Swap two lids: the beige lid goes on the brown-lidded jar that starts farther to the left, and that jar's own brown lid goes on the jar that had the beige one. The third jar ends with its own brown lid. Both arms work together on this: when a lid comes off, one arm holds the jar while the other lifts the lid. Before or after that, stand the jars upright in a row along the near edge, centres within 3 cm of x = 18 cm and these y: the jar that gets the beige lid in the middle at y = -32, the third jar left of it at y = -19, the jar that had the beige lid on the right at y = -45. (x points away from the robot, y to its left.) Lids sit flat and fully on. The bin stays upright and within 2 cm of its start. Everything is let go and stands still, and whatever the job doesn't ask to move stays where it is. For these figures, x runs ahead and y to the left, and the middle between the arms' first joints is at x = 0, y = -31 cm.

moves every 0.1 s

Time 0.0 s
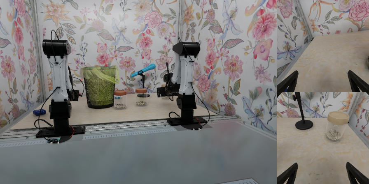C511 R552564564491532594599494511095 L389556522455514588589521541095

R502497506497501500500 L514503496499501499500
R505495512493501500500 L529505492499502497500
R507490518491501500500 L540507488498503496500
R507485520491501500500 L540505486499502495500
R506490517489501500500 L535506485499499495500
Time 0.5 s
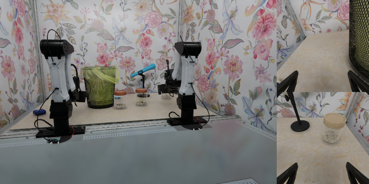C511 R555561569494538592599494509095 L401558520463517591592520534095

R503499508490500500500 L519507487498497496500
R503500507489500500500 L518508486498497496500
R502498508489500501500 L521508485498497496500
R503491514489501501500 L533508483498499496500
R502490512493500501500 L522506487498498497500
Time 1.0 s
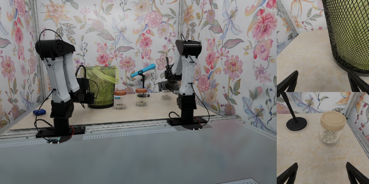C511 R557559574495549587599494509095 L416560516469521593595516528095

R502495509491500501500 L517506485498496497500
R502501508488501501500 L519507484498496497500
R502498512487501501500 L531508482499499496500
R500498510490501501500 L520506487499498497500
R501500508490501501500 L517504488500497497500
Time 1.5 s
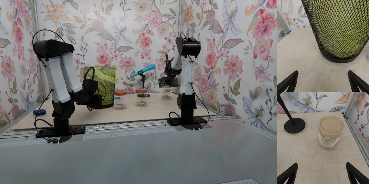C511 R558555580496557582600495508095 L430563510475524594597513522095

R502502507488501501500 L521504489500497497500
R502499512487501501500 L534503488500500496500
R502498509490501501500 L523502492500498497500
R502498508490501501500 L521503494501497497500
R502501507488501501500 L524505496501497498500
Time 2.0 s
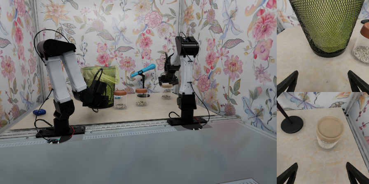C511 R559553584497566575600496507095 L442565506480526594598510518095

R503498512487501501500 L535505496501500498500
R502498509490501501500 L526501498502499497500
R503499507489501502500 L524500502503498497500
R503501507488502502500 L526502505504497497500
R504499512487502501500 L536503507504499497500
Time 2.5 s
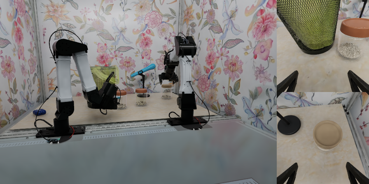C511 R560551591498574567600497506095 L456568506484526595599508514095

R503499507490501501500 L528499505504499497500
R503500505489501501500 L527497509505499496500
R503501504488501501500 L526497512506498496500
R503500509488501501500 L529499514506498496500
R503501506489501501500 L527498512505499497500
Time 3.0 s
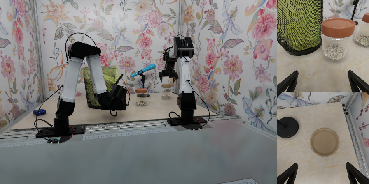C511 R562548596499579561600497505095 L467570510487524596599505513095

R502503500491501501500 L518495508505499497500
R501504498491501501500 L512496509504498499500
R501504499492501501500 L509498510503497500500
R501502502493501502500 L509498511503497500500
R501502501494501502500 L507498510503497500500
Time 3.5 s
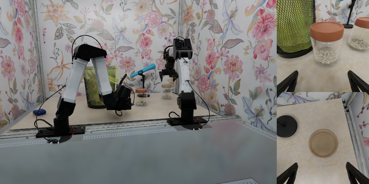C511 R562547598499584554600498505095 L475569514488521597599501512095

R501502501495501501500 L504499509503497501500
R501502501495501501500 L503499509503497501500
R500502502495501501500 L503499510502496501500
R500502502495501501500 L503498510502496501500
R500503500496501501500 L501498508502496501500
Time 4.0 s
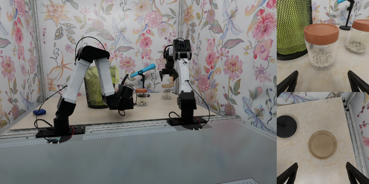C511 R563546599499586552600498504095 L477569516488519597599499513095

R500504499497501501500 L497501505501497502500
R500504498 L495502503501497503500
R500503499 L496500503501497502500
R500503499 L496500502501497502500
R500503500 L496500502501497502500
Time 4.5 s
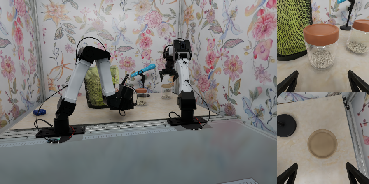C511 R563547599499587550600499504095 L477569517486518597599500514095

R500502501 L497500502
L498500502
hold
hold
hold
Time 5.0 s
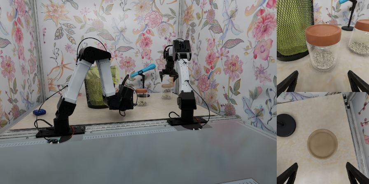C511 R563548599499587549600499503095 L477569517484517597599501516095

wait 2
R500508503498499500500 L500502511500499500500
R500517506496499500500 L501503522501497500500
R500527508494500500500 L500503530502495500500
R500533506492500499500 L500503531503495500500
R499534505492499499500 L500502527503496501500
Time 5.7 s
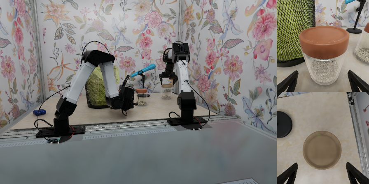C511 R563555602499590544600500503095 L475571527476515596597501524095

R499529506493499499500 L499501523502497501500
R500519504495499500500 L500499515
R499515506496499500500 L500499511501499500500
R499512506496499499500 L501500509
R499512507496500499500 L501502509501500500500
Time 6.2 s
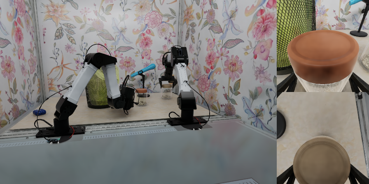C511 R563562605499592540600500504095 L474571533472513595596501528095

R500513503496500499500 L500502507
R500512501496500499500 L501501505
R500510502497500499500 L501500504500501500500
R500508505 L502500504
R500508505497500499500 L502501505500501500500
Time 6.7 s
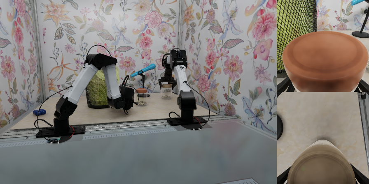C511 R563565608499592538600500504095 L473571535470512595595501530095

R500509504497499499500 L501502504
R500508502497499499500 L501502503
R500508497496499499500 L502502502
R500506496497500499500 L503501501
R500505496 L503502501
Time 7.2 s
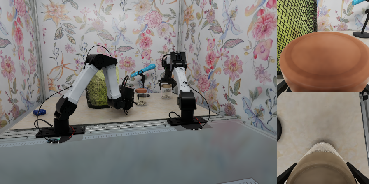C511 R563566610499593537600500504095 L473571536470511595595502530095

R500505496 L503502501
R500505496 L503502501
R500505496 L502501501
R500505497
R500504497
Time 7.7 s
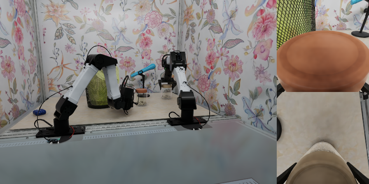C511 R563566610499593537600500504095 L473571536471512595596502529095

R501504497
R501504498
R501503499
hold
hold
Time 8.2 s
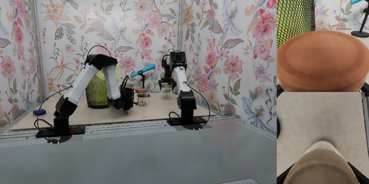C511 R563567609499593536600500503095 L474571536472512595596502528095

R500500500500500500476 L500500500501499500477
R500500500500500500476 L500500500501499500477
R500493500500500500487 L500496499500499500486
R500486500500500500486 L500492499500499500486
R497473493500499500486 L503490494500501500486
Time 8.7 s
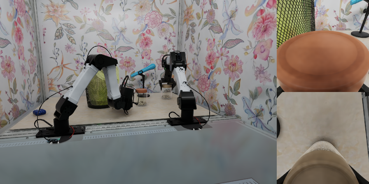C511 R563567609499594534600500503086 L474571536471512595596502529086

R494461487 L506488489500502500490
R495462489 L505488489
R490456480504497500490 L507487485500503499490
R485450471505496500490 L510486481501505499490
R480445464507495500490 L511485478501506498490
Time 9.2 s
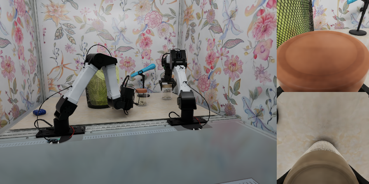C511 R561566599499597526600500505086 L475571532474513596597504525086

R482444477510495501490 L510484482502504498490
R482446481513495501490 L511484481502505497490
R483453480513495502490 L511483479502506497490
R481459471511494502490 L512482474502507496490
R482461481512495502490 L511482479503506496490
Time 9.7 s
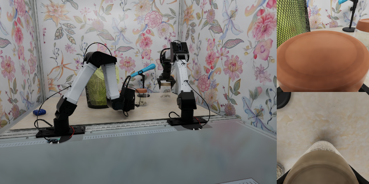C511 R556560584498597523599500510086 L479571525482514597598506517086

R480460483514494502490 L511482479503506495490
R479461482515494502490 L510482477503506495490
R478464474513493502490 L510482473503507495490
R481464482513494502490 L510482478503506494490
R482465483513494503490 L508482478504505493490
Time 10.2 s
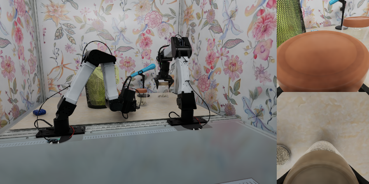C511 R549557570496597524598500517086 L483571516491514599599508508086

R482468481513495503490 L507482478504505493490
R480471473512494503490 L506482474503506493490
R481470480512495503490 L506482478503505493490
R481470480512495503490 L504482480503504493490
R481472479512496504490 L503483481503503493490
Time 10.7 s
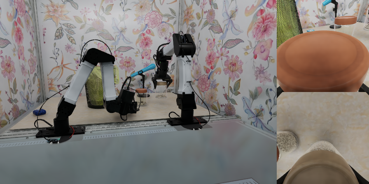C511 R544555558494596526597499525086 L486571508499515599600508500086

R480476471511495503490 L502483478503504492490
R483476478510496504490 L502483482503503492490
R483476479511497504490 L501484484503502492490
R483478477510497504490 L500484487503501492490
R480480469509496503490 L499485485503502492490
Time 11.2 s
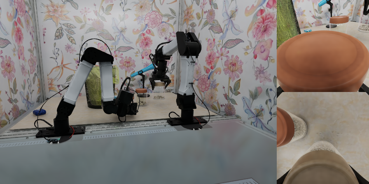C511 R539554546492596527595499531086 L487571503505515599599508494086

R482479477509497504490 L499485487503501492490
R484480477508497504490 L499487489503501492490
R485483473508498504490 L499489490503500493490
R482486466507497503490 L499491490503500493490
R485485473507498504490 L499492492503500493490
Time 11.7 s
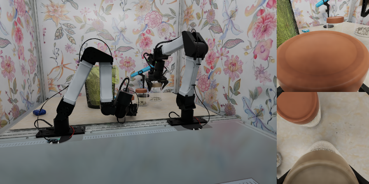C511 R531553530489596528592499540086 L488571499510514599599507489086

R486486474507499504490 L497495494502499493490
R486488473507499504490 L496498496502498494490
R484490466506498504490 L497500497502498495490
R486489474506499505490 L497501497502498495490
R488494477506500505490 L497500497501498496490
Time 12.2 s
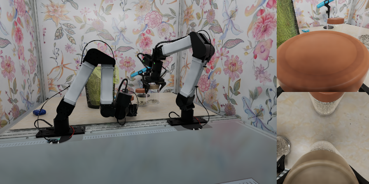C511 R526554516488595527589499546086 L488571498509512599599502490086

R487500476506501504490 L498499497
R485503473506500504490 L498499497
R485499481506501506490 L498499497
R488500491507503507490 L498499497
R488501498508504508490 L498499497
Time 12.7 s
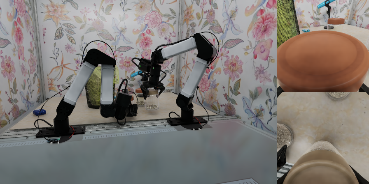C511 R523561505490596526587496549086 L487571498509512599600502491086

R488503499508503508490 L498499498
R488500501507502508490 L498499499
R487496503507502509490
R487494506507502509490
R488494507507502508490
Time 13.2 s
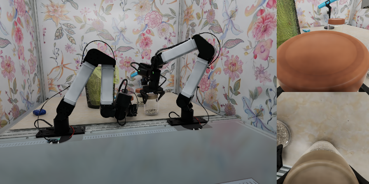C511 R522566502490596526587496549086 L487571498508512599600501491086

R489495508507502508490
R490496509507501507490
R491497508506501507490
R493497506505500506490
R495497504504500504490
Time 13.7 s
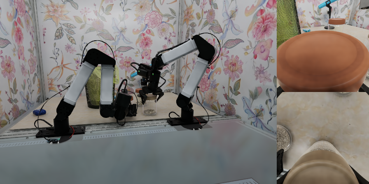C511 R520567503486595529588498548086 L487571498508512599600501492086

R497496503504500503490
R498496502503500503490
R498496502503500503490
R498496502503500503490
R498496502502500502490
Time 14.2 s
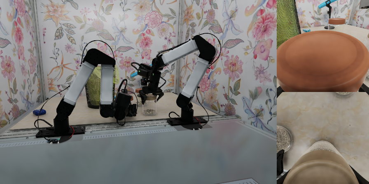C511 R520567503485594530588499548086 L487571498508512599600501492086

R498496502
R498496502
R498496502
R498496502
R498496502
R498497502
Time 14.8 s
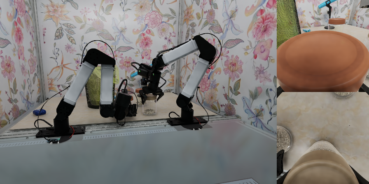C511 R520567503485594531588498548086 L487571498508512599600501492086

R498497501
R498498501
R498498501
R498498501
R498498501
R498498501
R498498501
R498498501
R498498501
R498498501
R498498501
R498498501
R498498501
R498498501501500501514
R499499501501500501510
R499486501504500506508
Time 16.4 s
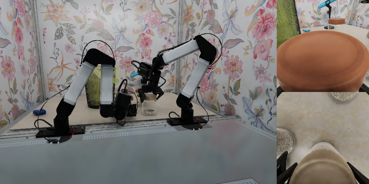C511 R519565505482592534588500547094 L487571498508512599600501491086

R501477500505500511500
R504472498506500513500
R505473497506500512500
R506479496505500510500
R507481496504500509500
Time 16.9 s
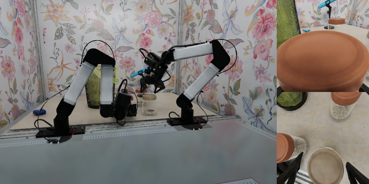C511 R518550505462581545587514548095 L487571498508512599600501491086

R507481500504500508500
R507480504503500506500
R504480520500500500500
R502479534497499495500
R497488539494497491500
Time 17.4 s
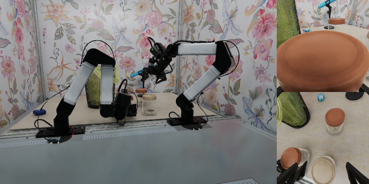C511 R520535515458573554588519543095 L487571498508512599600501491086

R493501536492493489500
R493510525491491489500
R493517523492490490500
R492520525494490491500
R491525525494491491500
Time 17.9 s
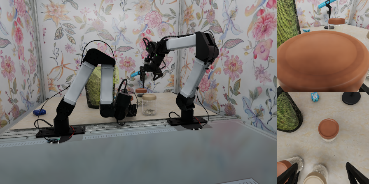C511 R518536531467581549589510544095 L487571498509512599600501491086

R490526526496491492500
R490522526498491494500
R491519525499492496500
R492517522499492497500
R493514514499493498500
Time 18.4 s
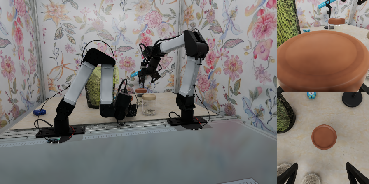C511 R516542540471583547587503548095 L487571498509512599600501491086

R494513511499494499500
R495512509499494499500
R495513509498495499500
R495514509497495499500
R495514507497495499500
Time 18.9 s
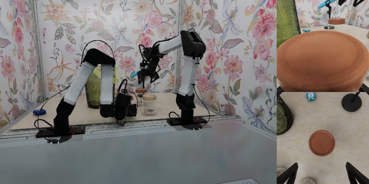C511 R515543546472583549586499551095 L487571498509512599600501491086

R496514507497495499500
R496514506497495499500
R496513505497496499500
R496512502497496500500
R497512500496496500500
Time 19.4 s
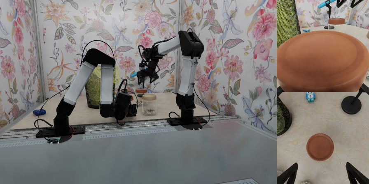C511 R515544548472582549585497553095 L487571498509512599600501491086

R498512498496497500500
R498512498496497500500
R498512497496497500500
R498512497495497500500
R498512497496498500500
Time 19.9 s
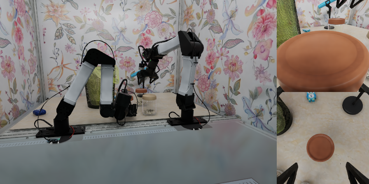C511 R514545549471583548584498554095 L487571498509512599600501491086

R499510497496498500500
R500506497
R501504497
R501504498
R501504498
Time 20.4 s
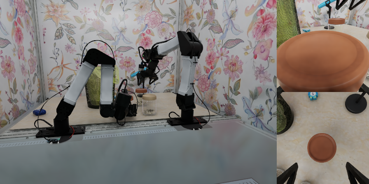C511 R514546548470584546583500556095 L487571498509512599600501491086

R501504498
R501503498
R502503498
R502503498
R502502499
R501501499
hold
R499511500498501498500
R497521501496501497500
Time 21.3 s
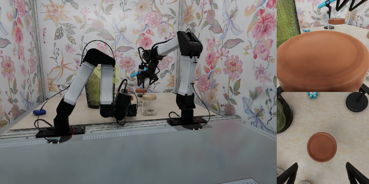C511 R514547548470584545583500556095 L487571498509512599600501491086

R497529503494501496500
R496530505493501495500
R493527509494501496500
R492522511495501497500
R492510511
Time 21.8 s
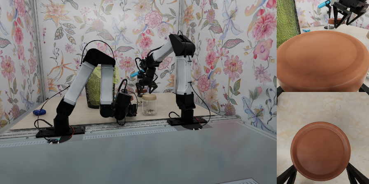C511 R514564548479592532583500556095 L487571498509512599600501491086

R490502515501501500500
R488497517502501501500
R487499518501501501500
R490499514
R492498512
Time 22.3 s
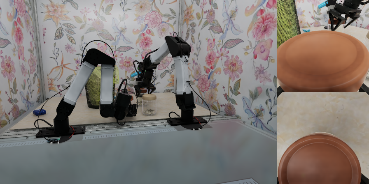C511 R512567551481594529583500556095 L487571498509512599600501491086

R491495512502501501500
R490495514
R490495515502501501500
R491497513
R492496511
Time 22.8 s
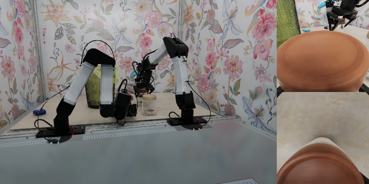C511 R510569554481594529583500556095 L487571498509512599600501491086

R494494509
R494493508
R494492507
R495492507
R495492507
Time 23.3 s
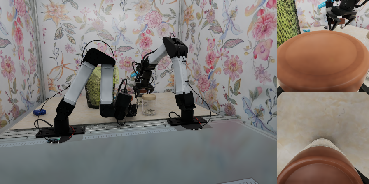C511 R510569554481594529583500556095 L487571498509512599600501491086

R496494506
R497497503
hold
hold
hold
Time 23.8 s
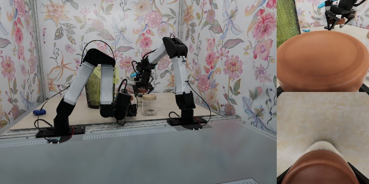C511 R509568555480593530584500555095 L487571498509512599600501491086

hold
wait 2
R500499500500499500477
R500499500499499500477
R500492500499500500487
R500485500500500500486
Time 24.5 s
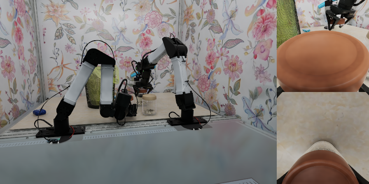C511 R509567556481594530584500555086 L487571498509512599600501491086

R497474492500499500486
R492463485501497501490
R487450471502496501490
R485439460503495502490
R487432451503495503490
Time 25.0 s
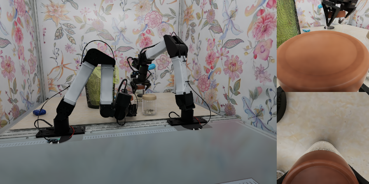C511 R504558546482595526580499560086 L487571498509512599600501491086

R489431448503496504490
R493438446503497503490
R495445444502497501490
R495449442501497501490
R494449443501497501490
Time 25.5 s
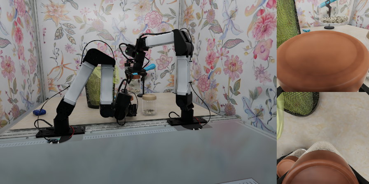C511 R496538524477594525573499568086 L487571498509512599600501491086

R493454451501498501490
R493460459502499501490
R494466465502500501490
R500477478
R493483481501502500490
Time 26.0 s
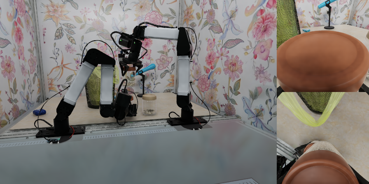C511 R489526508474593524568500573086 L487571498509512599600501491086

R485487482501501499490
R475485478501499500490
R482487483
R481491489501500501490
R478495493502500500490
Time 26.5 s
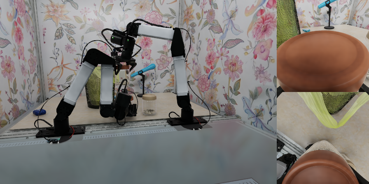C511 R479523500474594522566500575086 L487571498509512599600501491086

R467496492502499500490
R475498493
R476500494501499501490
R476502496502499501490
R466502495502499503490
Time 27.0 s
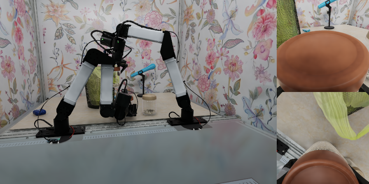C511 R466526497475594522563499578086 L487571498509512599600501491086

R473501495502499502490
R477509495502499502490
R479514495502499502490
R476518494502498503490
R478530494502498503490
